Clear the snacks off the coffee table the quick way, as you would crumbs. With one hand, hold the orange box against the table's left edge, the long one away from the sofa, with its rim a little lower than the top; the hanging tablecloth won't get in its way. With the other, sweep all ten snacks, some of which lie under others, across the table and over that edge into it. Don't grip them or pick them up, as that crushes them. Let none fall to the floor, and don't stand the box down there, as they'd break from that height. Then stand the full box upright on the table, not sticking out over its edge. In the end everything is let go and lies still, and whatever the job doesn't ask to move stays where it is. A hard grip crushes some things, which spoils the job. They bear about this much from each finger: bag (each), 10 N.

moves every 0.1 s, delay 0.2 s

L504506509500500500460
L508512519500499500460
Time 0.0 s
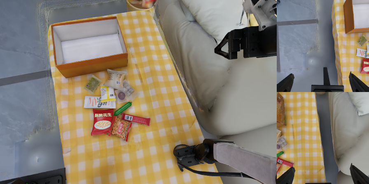C568 R573577315489589545598501521092 L401577277490589544598500521092

L512519529500499500480
L512522532499497499500
L512523532498496499500
L508517524499496500500
L509517524500496500500
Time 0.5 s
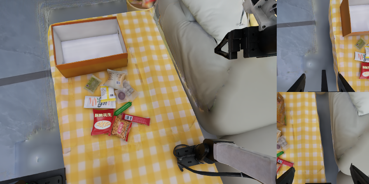C568 R573577315489589545598501521092 L406583287492589544598500519052

L510517528500496501500
L512521533499496500500
L508518525499496500500
L508518524500496500500
L510517528501497501500
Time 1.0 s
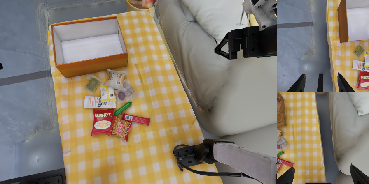C568 R573577315489589545598501521092 L411592299491590543598500521052

L513521533500497500500
L509519525498497500500
L509516526500497500500
L510511532502497501500
L513513538503497501500
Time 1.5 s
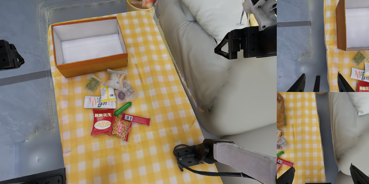C568 R573577315489589545598501521092 L416601309491591540597500523052

L510507532503497501500
L509505532504497501500
L510504536505497501500
L512508540505498501500
L510507533503498500500
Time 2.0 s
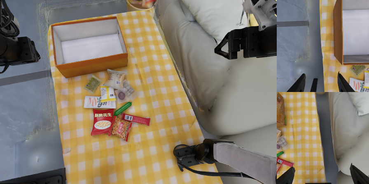C568 R573577315489589545598501521092 L420610320490592538597501525052

L509504529503498500500
L508500528505498500500
L508499527505498501500
L507499524504498501500
L505498522504498501500
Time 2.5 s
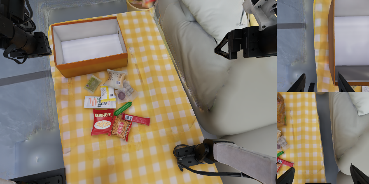C568 R573577315489589545598501521092 L424617330489592538597500526052

L504497519504499501500
L504496517504499501500
L504495517504499500500
L504495518504499500500
L504496518504499500500
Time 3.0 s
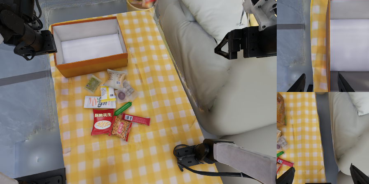C568 R573577315489589545598501521092 L426620334489592537596501527052

L504495515504500501500
L504494512504500501500
L503492511504500501500
L502491511504500501500
L501492510504500501500
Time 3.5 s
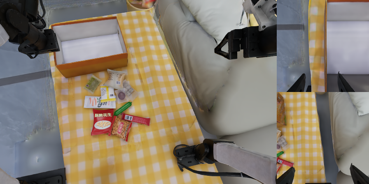C568 R573577315489589545598501521092 L427621336489592537596501528052

L501492510504500501500
L501494507
L501496505
L500499502
hold
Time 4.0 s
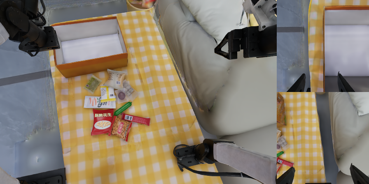C568 R573577315489589545598501521092 L427619338488591540596501527052

hold
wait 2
L499507503
L498514506
L497524510
L496529509
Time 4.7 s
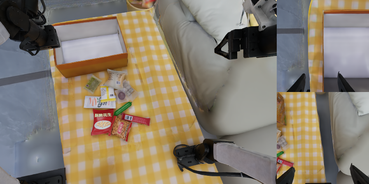C568 R573577315489589545598501520092 L427619340488590542596500527052

L495529507
L496520502
L496517500
L495516501
L494518501
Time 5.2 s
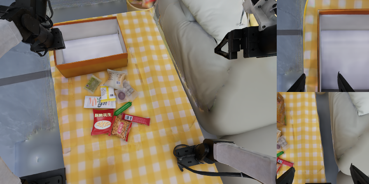C568 R573577315489589545598501520092 L428627345488590542596500527052

L494518500497500500500
L494516500
L493513500
L493513500
L492513500
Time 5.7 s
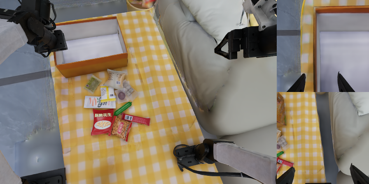C568 R573577315489589545598501520092 L428632347488590542596500527052

L492511499
L492508498
L493505497
L493505497
L493505497
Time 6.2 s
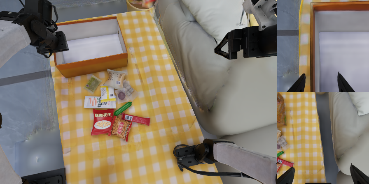C568 R573577315489589545598501520092 L428634348488590542596500527052

L493505497
L494505497
L497505497
L500505497
L501505497
L501504497
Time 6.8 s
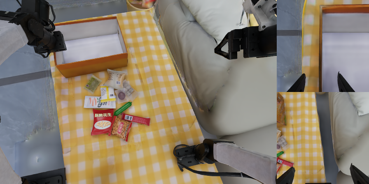C568 R573577315489589545598501520092 L426634348487590542596501528052

L501503498
hold
hold
hold
R500500500500500500460 L500500500500500499460
R500500500500500500460 L500500500500500499460
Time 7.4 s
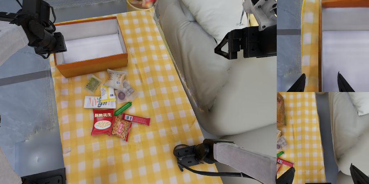C568 R573577315489589545598501520092 L426635347488590541596501528052

R500500500500500500464 L500500500500500500471
R500500500500500500481 L499500500500500500488
R500500500500500500491
hold
hold
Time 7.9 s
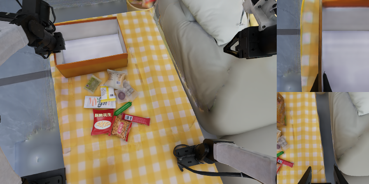C568 R573577315489589545598501520034 L426635347488591541596500527003

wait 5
L499490501500499500498
L499481502
L499465506501497500498
L499453511502496500498
L499451515505496500498
L497446515509498500498
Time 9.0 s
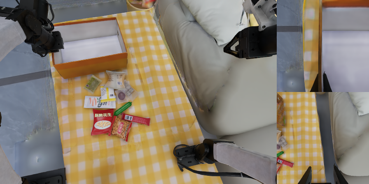C568 R573577315489589545598501520034 L425632345488593535596502528003

L494442511510501499498
L490451503509509498498
L488460499509516498498
R496504500501496501500 L488466491508522497498
R492508501501492502500 L491463485508526497498
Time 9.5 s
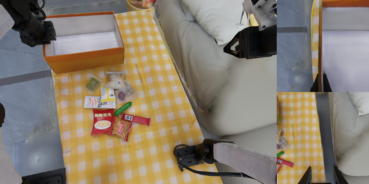C568 R573577315489589545598501520034 L421624346486593534597505525003

R484514501503485504500 L494459485510529496498
R476516500505479506500 L496459485510530496498
R471518498505474508500 L496463484509531496498
R469518497506472508500 L497466484509532496498
R468517498507471509500 L497468484509532496498
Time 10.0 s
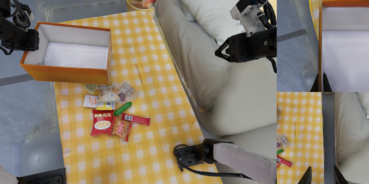C568 R570584316482588543595504532034 L412624338498594534600503497003

R468517497507471509500 L497468484509532496498
R468516497507470509500 L497467483509532496498
R468516497507470510500 L497467483510532496498
R467516498507470510500 L497468484510531496498
R466519499506470510500 L498468483510531496498
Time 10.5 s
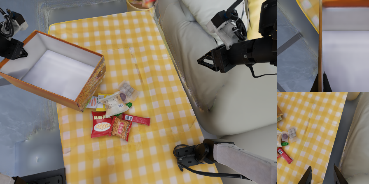C568 R561595317461584538579510560034 L404624330513594530593499463003

R466520498506470510500 L497468485511531496498
R466520497506470510500 L496468488512531496498
R466519497506470510500 L494468490512531497498
R466518498507470511500 L492471493512530497498
R467519498507470511500 L492479494511530497498
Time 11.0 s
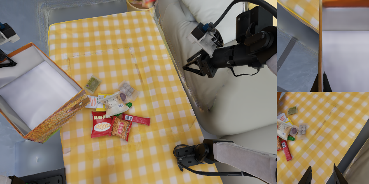C568 R551605317442578525554513583034 L397622319527594522574495433003

R468519497507470511500 L491487493509530497498
R468518497508471511500 L493491494509530497498
R468518498508471512500 L494493496509529498498
R470515499508473512500 L496505499509521498498
R473512500508475511500 L498517499508514499498
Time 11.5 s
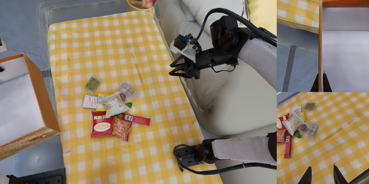C568 R541616317430571505521513597034 L391621312537592512544494411003

R476504503509479511500 L501523497506507498498
R477500506510481511500 L506526494502503497498
R478500506509482510500 L508525497502501497498
R478502505508482510500 L508526501503499497498
R482499505507486509500 L508514501502499497498
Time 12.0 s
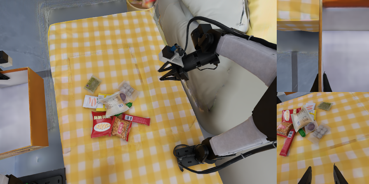C568 R533625316425565487492511599034 L388635310538592511528499404003

R483500505507486509500 L509516501501498497498
R483501505507485509500 L509523502501498497498
R481505505507483510500 L510533501500498496498
R484503505506487509500 L511524499499498495498
R485506505506492508500 L512524500499498496498
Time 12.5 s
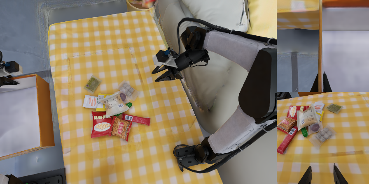C568 R529630316426562475474508596034 L388647310537592513527503404003

R486509505505496506500 L511526503500498497498
R485513504503497505500 L511530504500498496498
R488513499500498504500 L512524501499498495498
R489516495498499504500 L515515501499498496498
R490517495498500504500 L517505506500498496498
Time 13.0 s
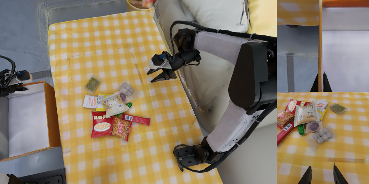C568 R525636317426561472465500594034 L389662309538592513527502404003

R491517494497500504500 L517501508501497497498
R492514494495500503500 L518501507500497496498
R492511495496500503500 L518501506499497496498
R492506496497500503500 L515498505499497496498
R493502495496500503500 L516497506500497496498
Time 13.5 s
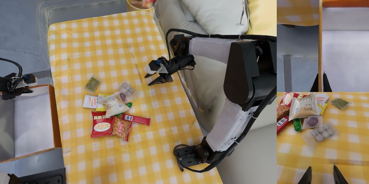C568 R524643317426561472464499593034 L391667309538592513528502404003

R494500496496500503500 L517496506500498496498
R494500497497500503500 L519495507500498496498
R494499498498500503500 L520494508500498496498
R494498498498500504500 L519493508500497496498
R495499498498501503500 L516493507500497496498
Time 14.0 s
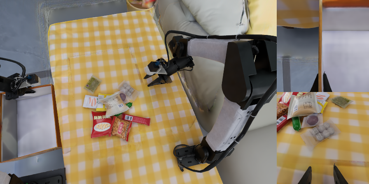C568 R523644317426560471463499593034 L393669309538592512527502404003

R496499499 L513492506501497496498
R498499498 L511492506501497497498
L511491506501498497498
L510490506501498497498
L510490507501498497498
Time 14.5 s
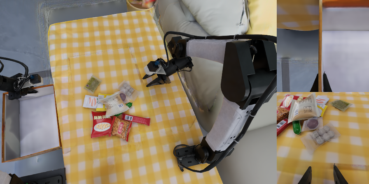C568 R522644316424558470464501593034 L395669310538592512528501404003

L509491506501498497498
L505491505
L502492504
L499493504
L498493504
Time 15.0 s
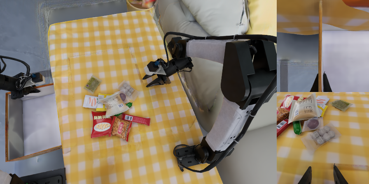C568 R522644316424557470464501593034 L398669310541591512530499404003

L499493504
L498494504
L498494504
L498495504
L499497504
L499498503
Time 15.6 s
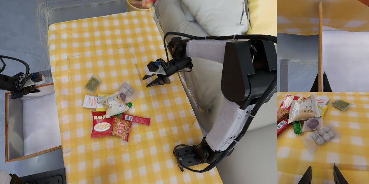C568 R522644316424557470464501593034 L398668310541590512530500405003

L499499502
hold
hold
hold
hold
hold
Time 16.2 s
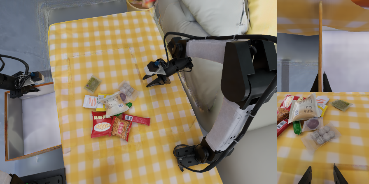C568 R522644316424557470464501593034 L398667311541590513530500405003

R500501500
R500503501
R500506500
R500508500
R501508499
R501510498
R501513498
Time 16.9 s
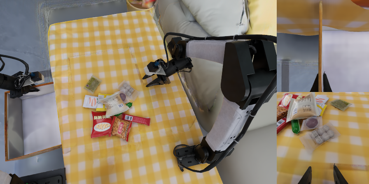C568 R522645316423558471464499593034 L398667311541590513530500405003

R501512498
R501514498497500499500
R501516497497500499500
R501515497497499499500
R501515496496499499500
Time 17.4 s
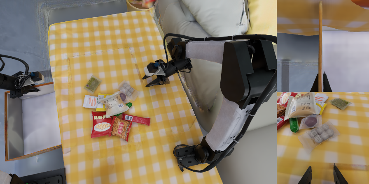C568 R522646317423558472464497593034 L398667311541590513530500405003

R501516498
R501514499
R501514499
R500514499
R501513499
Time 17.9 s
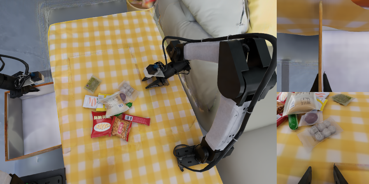C568 R522650316424557471464500593034 L398667311541590513530500405003

R501515497
R501518497
R500500500500500500500
R500500500500500500500
hold
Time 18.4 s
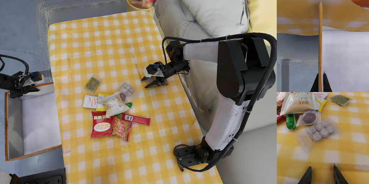C568 R521650317422556472465498594034 L398667311541590513530500405003

hold
R498502497500496499500 L501500500
R495504495499492498500
R487506490500485498500
R480508490502480498500
R473509484503480499500
R469508481505483500500
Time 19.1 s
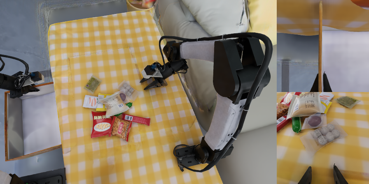C568 R519650313426556463457503590034 L398667311541590513530500405003

R479508486503489500500
R478508487502497499500
R474507485501504499500
R481507483498505497500
R481508478494511494500
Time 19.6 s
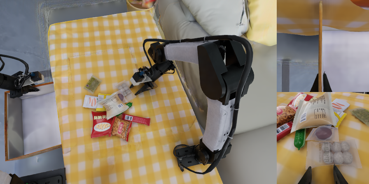C568 R507650307430556455444496583034 L398667311541590513530501405003

R478508481494518494500
R474508479492523492500
R474511477487527489500
R473511482484530489500
R471511487484531490500
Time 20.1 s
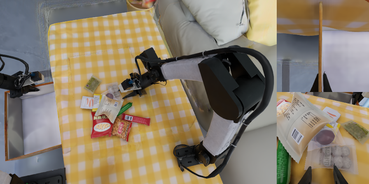C568 R494649302421554471457485589034 L398667311541590513530501405003

R471511492486528490500
R474511497488524491500
R478511501491520492500
R488511504493515494500
R490509505495511495500
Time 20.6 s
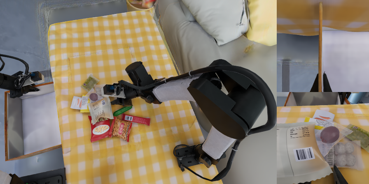C568 R480649296417555488482495598034 L398667311541590513530501405003

R490508505497508496500
R487506504499506496500
R485504505500504497500
R485503507500504498500
R486502507500503499500
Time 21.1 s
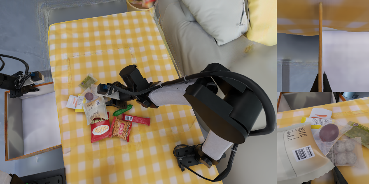C568 R477650295418558493492500600034 L398667311541590513530501405003

R486502507500503499500
R485501507501503499500
R487501507501503499500
R490502506
R493503507
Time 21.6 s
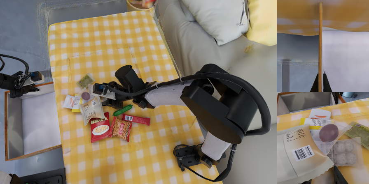C568 R473650295419558495494501600034 L398667311541590513530501405003

R493502507
R493502507
R493502507
R495502505
R497502503
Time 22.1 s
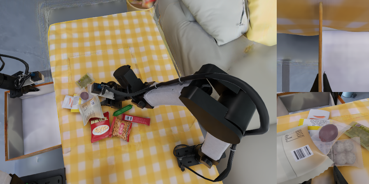C568 R472650296419558496495500600034 L398667311541590513530501405003

R499502502
hold
hold
hold
L496500500
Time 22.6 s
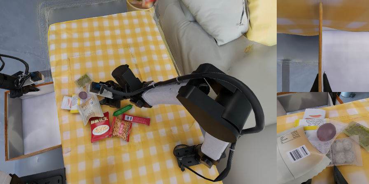C568 R471650297419558497496500600034 L398667311540590513530501405003

L492500501
L492500507
L493500513
R494505500 L496501514
R488509499 L499506510
R475509497499499499500 L502511503
R467509495499498498500 L502511502
R476509495499498498500 L501511501
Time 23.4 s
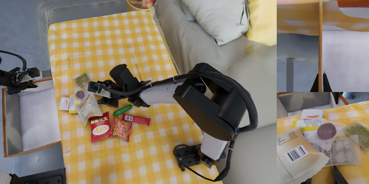C568 R467650297418557496495499600034 L396664315539591516530503405003

R476510494499497497500 L501511502
R472510494498495497500 L501512501
R478509494499495498500 L501511501
R476510491499493498500 L501509501
R472510490499491497500 L500505501
